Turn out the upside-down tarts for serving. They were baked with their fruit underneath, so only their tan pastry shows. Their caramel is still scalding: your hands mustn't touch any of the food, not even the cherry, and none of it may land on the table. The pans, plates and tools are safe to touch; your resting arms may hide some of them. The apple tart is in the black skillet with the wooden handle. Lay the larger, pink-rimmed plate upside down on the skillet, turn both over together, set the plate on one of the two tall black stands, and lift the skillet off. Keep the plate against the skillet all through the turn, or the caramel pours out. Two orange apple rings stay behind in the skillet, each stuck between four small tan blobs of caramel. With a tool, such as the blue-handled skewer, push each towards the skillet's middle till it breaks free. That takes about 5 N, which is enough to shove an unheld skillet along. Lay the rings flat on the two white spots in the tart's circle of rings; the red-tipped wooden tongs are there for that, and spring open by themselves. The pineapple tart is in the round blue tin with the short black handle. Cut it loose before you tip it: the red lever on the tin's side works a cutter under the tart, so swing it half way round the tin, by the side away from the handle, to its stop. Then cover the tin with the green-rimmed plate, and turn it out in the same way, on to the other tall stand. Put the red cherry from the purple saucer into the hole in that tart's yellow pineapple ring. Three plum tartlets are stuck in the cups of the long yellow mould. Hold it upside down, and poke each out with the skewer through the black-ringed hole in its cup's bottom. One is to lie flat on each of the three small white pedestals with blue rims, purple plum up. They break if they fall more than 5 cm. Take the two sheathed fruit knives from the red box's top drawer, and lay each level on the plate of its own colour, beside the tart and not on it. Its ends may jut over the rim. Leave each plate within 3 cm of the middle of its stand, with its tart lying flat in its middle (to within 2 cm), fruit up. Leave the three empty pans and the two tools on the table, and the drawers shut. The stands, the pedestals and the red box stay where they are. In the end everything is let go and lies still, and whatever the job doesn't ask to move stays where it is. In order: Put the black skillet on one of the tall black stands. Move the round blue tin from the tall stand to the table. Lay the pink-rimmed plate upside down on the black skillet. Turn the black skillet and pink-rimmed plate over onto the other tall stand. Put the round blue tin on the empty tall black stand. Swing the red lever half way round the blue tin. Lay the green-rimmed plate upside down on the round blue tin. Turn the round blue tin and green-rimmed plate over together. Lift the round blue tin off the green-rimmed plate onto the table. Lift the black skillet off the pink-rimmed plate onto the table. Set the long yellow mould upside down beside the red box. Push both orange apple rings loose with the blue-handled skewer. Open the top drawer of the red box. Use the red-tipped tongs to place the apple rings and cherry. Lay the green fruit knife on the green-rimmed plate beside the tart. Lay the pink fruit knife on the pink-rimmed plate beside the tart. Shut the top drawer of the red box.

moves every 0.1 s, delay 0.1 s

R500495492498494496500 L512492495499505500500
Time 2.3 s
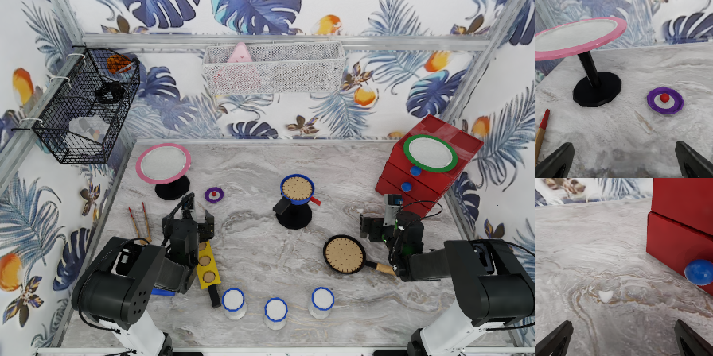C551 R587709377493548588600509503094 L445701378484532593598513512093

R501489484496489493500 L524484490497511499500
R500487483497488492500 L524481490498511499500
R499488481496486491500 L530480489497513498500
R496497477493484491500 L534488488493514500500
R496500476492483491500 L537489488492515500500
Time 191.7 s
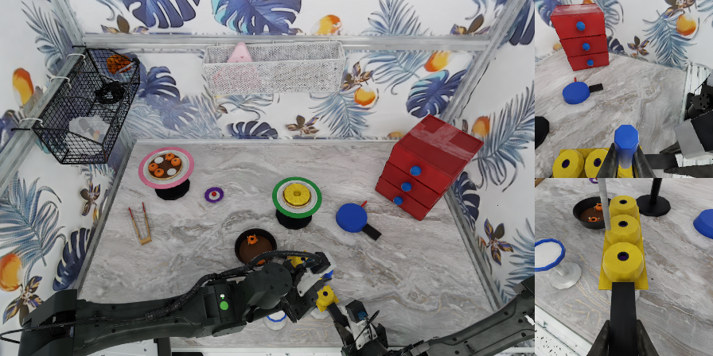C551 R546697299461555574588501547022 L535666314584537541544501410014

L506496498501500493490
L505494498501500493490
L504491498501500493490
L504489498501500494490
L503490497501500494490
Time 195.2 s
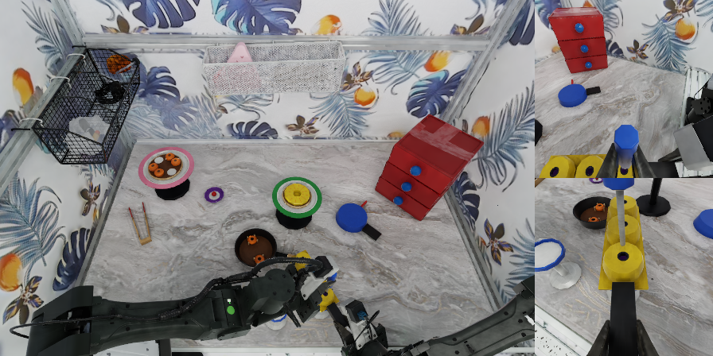C551 R546697299461555574588501547022 L538669313585533542544500410014

L502508500
L501505500
L501505500
L501505501
L501505500
L501505500
L501505500
L501505500
L501505500
L501504500
L501504500
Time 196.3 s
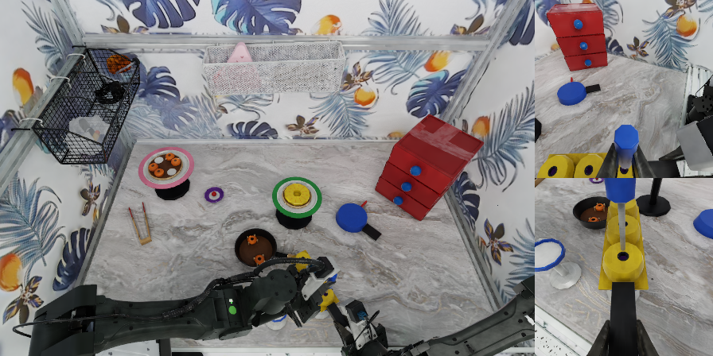C551 R546697299461555574588501547022 L538670314584535541544500410014

L501503500
L501503500
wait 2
L501505501
L502508501500500503490
L502511501499500503490
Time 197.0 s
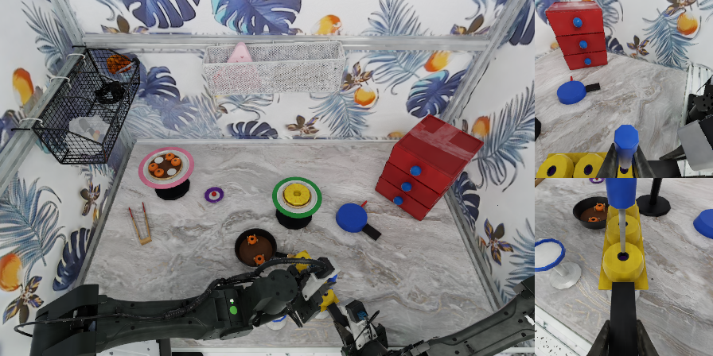C551 R546697299461555574588501547022 L539671314584536541544500410014

L502511501499500503490
L501507501
L501507501500500502490
L501507501500500502490
L502507501
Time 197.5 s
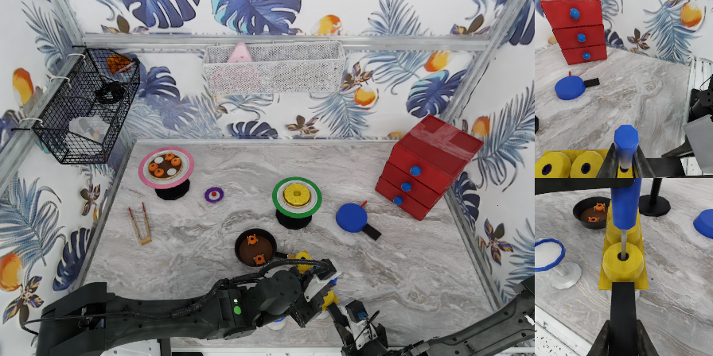C551 R546697299461555574588500547022 L539674314583538541544500410014

L501510500499500503490
L501512500499500504490
R498499499 L501512500499500504490
R498499499 L500510500499500504490
R498499499 L499505500
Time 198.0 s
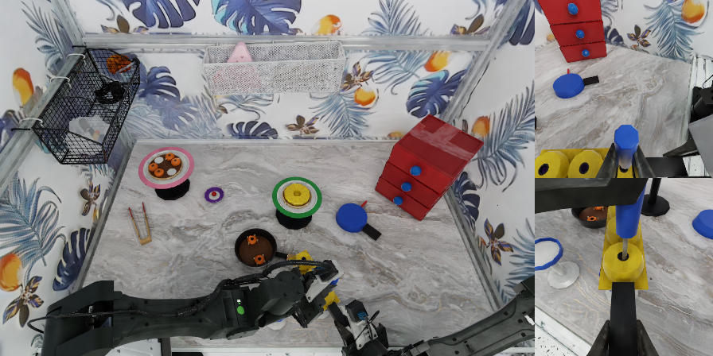C551 R546697299461555574588500547022 L540676314582540541544501410014

R498499499 L499503500
R498499499 L499502500
R498499499 L500502500
R498499499 L500502500
hold
L500502500
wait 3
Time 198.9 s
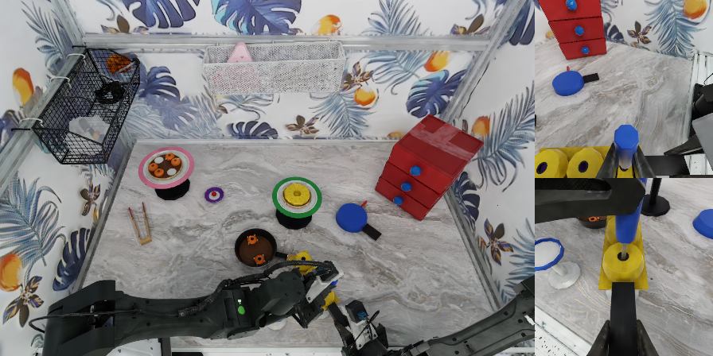C551 R546697299461555574588500547022 L539678314581542541544501410014

hold
L501497500
L501498500
hold
hold
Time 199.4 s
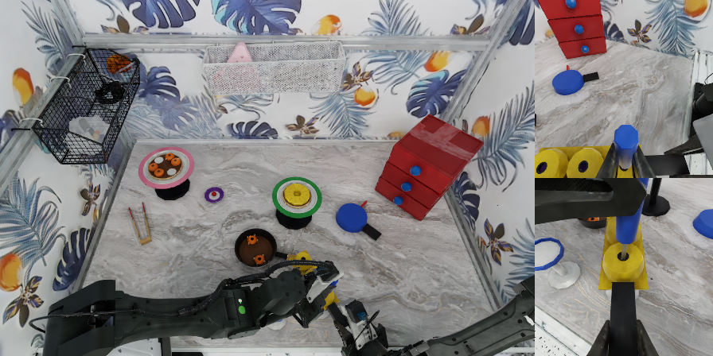C551 R546697299461555574588500547022 L540677314581542541544501410014

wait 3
L499494500501500498490
L498489500501500497490
L497483499501500496490
L497478499502500495490
L496470499502500494490
L497465499502500494490
L497457499501500496490
L496453499
L495465499
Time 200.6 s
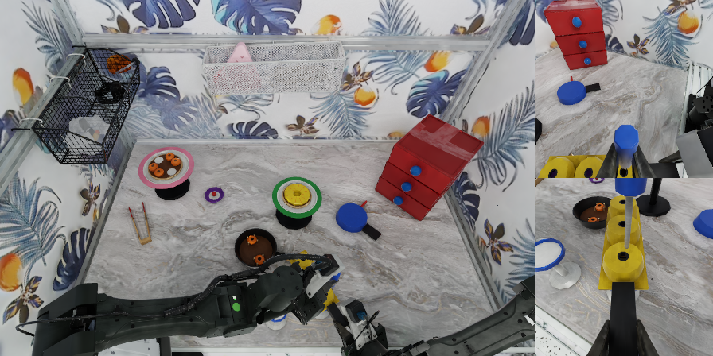C551 R546697299461555574588500547022 L540666314583537541544500410014

R501495500 L494483498
R501491500 L493502498
R501485501 L494506499499500503490
R503482502 L496502499
R497482496500498499490 L496500499
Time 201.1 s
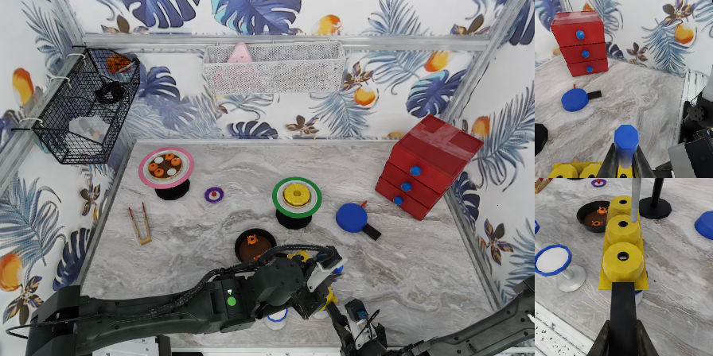C551 R544693298460555573589503546022 L539660314584536541544500410014

R491484491501494498490 L496500499
R481491484501491497490 L497499500
R473498477501487496490 L497499500
R479502482501489497490 L497499499
R475502479500488499490 L482495497500496498490
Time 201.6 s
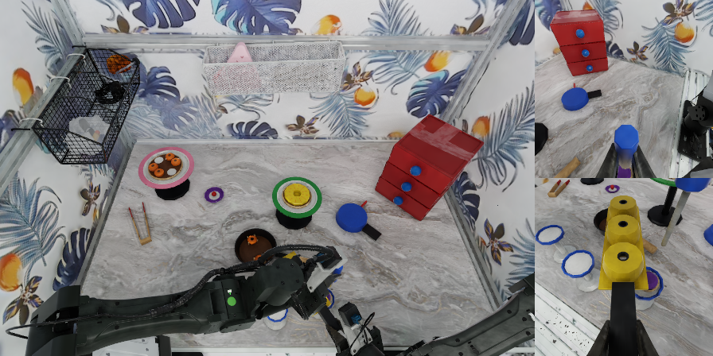C551 R538689293454555570584502554022 L539660314583537541544500410014

R470501476499486499490 L468490494500493497490
R474502479499488499490 L469491495500493497490
R479507481498490499490 L464496494500491497490
R484514484498491499490 L461506494499489499490
R487515486498492499490 L464514495498490501490
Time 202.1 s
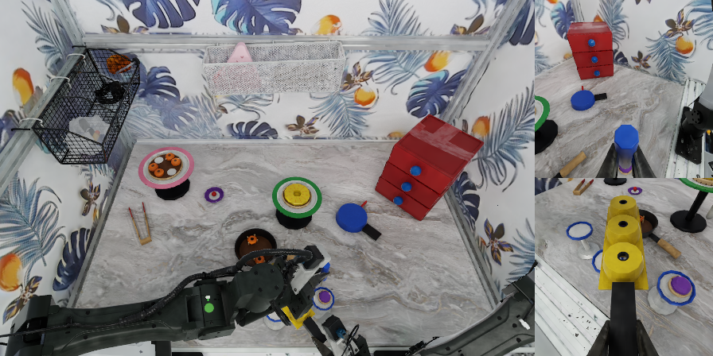C551 R530689288447553566579501562022 L529655311583531547550498413014

R492519489498494499490 L460510496499488500490
R497521492498495498490 L457508497499487499490
R500520494498496497490 L462511497499489500490
R500518495498496497490 L462512499499488500490
R500517495498496498490 L465516500499488501490
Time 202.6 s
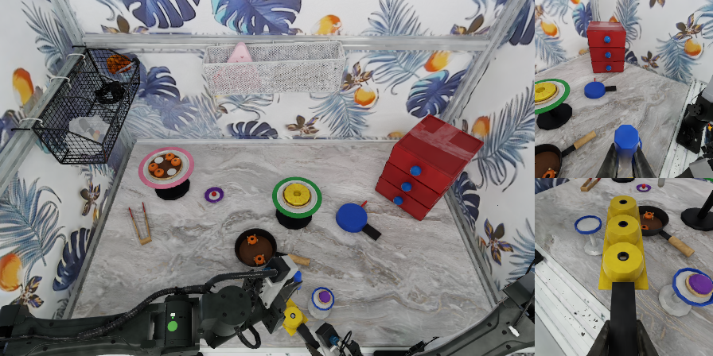C551 R528693287445553565577502564022 L517654308579528554557495418014

R501517495498496497490 L466520499499488501490
R502515496498497497490 L474523501499490502490
R501512496498497497490 L482524504500492502490
R501510496498497497490 L489525505500494503490
R502511496498497497490 L492522504500496502490
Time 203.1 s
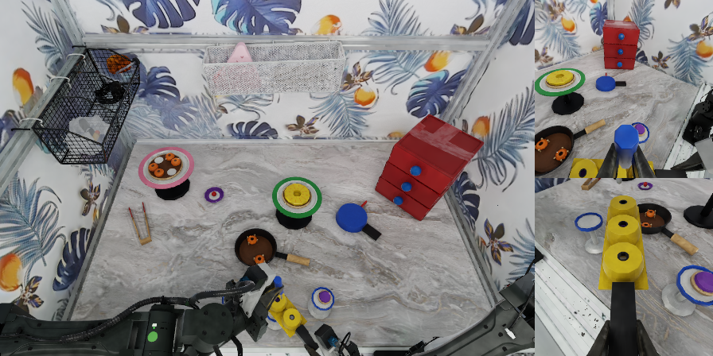C551 R527694287445553565577503564022 L509660307574529561565494424014

R503511496498497497490 L495515502
R503511496498497497490 L496512502
R503511497498497496490 L496511502
R503511496498497496490 L497512502
R503510496498497497490 L497512502
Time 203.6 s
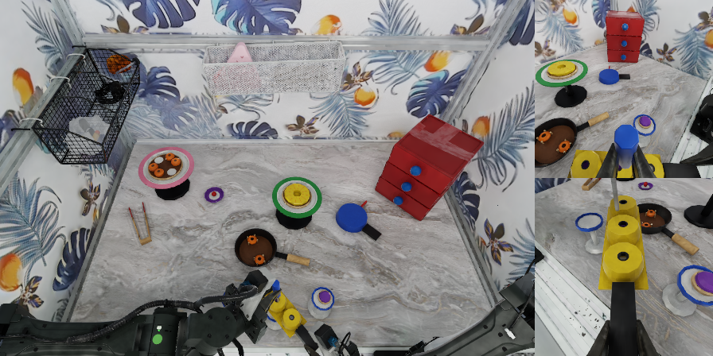C551 R527694287445553564577503564022 L508664307573531561565495424014

R503510496498497497490 L497508502
R503510497498497497490 L497505502
R503510497498497497490 L497503502
R503510496498497497490 L496503502
R503510496498497496490 L496504502
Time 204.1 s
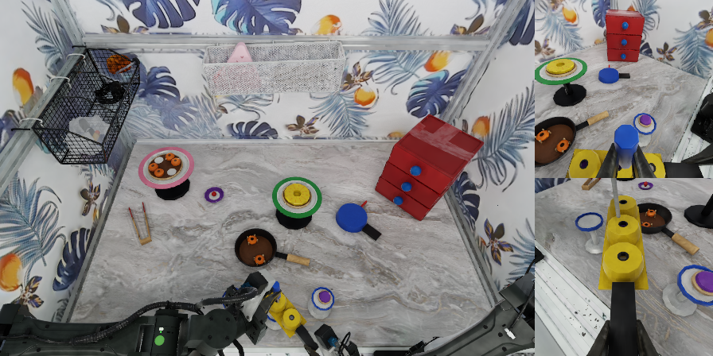C551 R527695287445553564577503564022 L508666307573530561565495424014

R503510497498497496490 L496504502
R503510497498497497490 L496504502
R503510497498497497490 L496504502
R503510497498497497490 L496504502
R503510497498497497490 L497504501
R503510497498497497490 L498502501
R502508497499497497490
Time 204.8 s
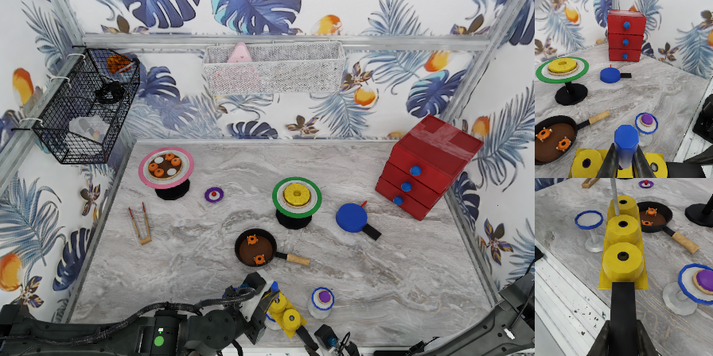C551 R528696286445554564576502564022 L507667307572530562566495425014

R500504497
R499501498
hold
hold
hold
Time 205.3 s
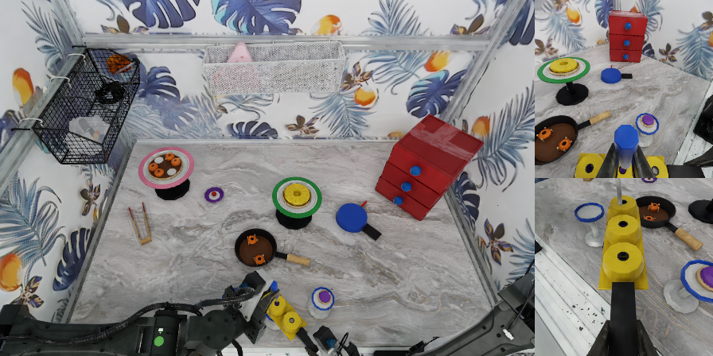C551 R528697286445555562575501566022 L507667308572529563567495426014

hold
L501504500500500502490
L502506501500500503490
L503507502500499504490
L503508502500499504490
L503509503500499504490
L503507503500499503490
L502506503500499503490
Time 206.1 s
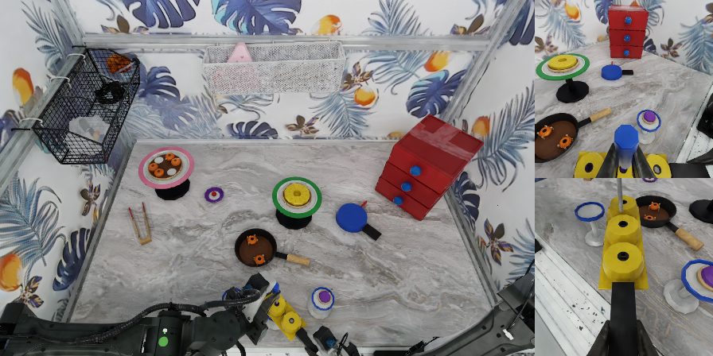C551 R528697286445555562575501566022 L508669308571532563567497426014

L502504502
L501503502
L500501501
L500501502
L500501502
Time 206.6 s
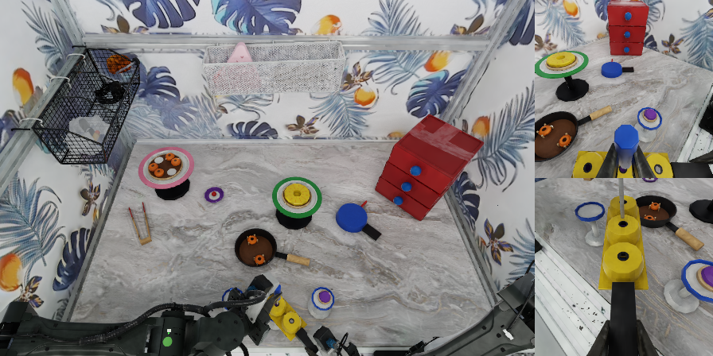C551 R528697286444555562575501566022 L509671308570533563567498426014

L500501502
hold
hold
L500501502
L500501502
hold
hold
L500500502
L500501502500499501490
L500501502
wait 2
L499499501
L499498501
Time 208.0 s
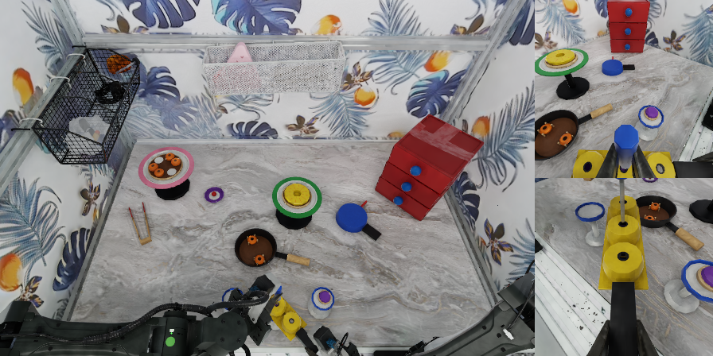C551 R528697286444555562575501566022 L509672308569535563567500426014

L499498501
L499498501
L499498501
L499498501
L499498501
L499498501
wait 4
L501502500500500501490
L502505500500500503490
L503508500500500504490
L504510500500500505490
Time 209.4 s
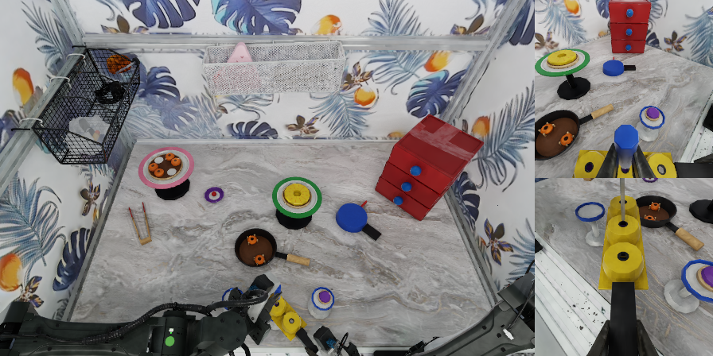C551 R528697286444555562575501566022 L509672308569535563568500426014

L503507500500500503490
L503506500500500503490
L503507500500500503490
L504508500500500504490
L504509500499500505490
